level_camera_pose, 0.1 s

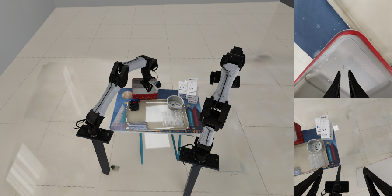R 398 641 796, 14 87 46, 97 -2 -26, 95. L 15 914 1075, 14 99 -8, -65 3 -76, 20. Camera 953, 0 68 73, 100 0 0
R600660449514587546597498474095 L504728519514599492435503424020

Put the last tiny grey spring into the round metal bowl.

L504729519514599491435503424020
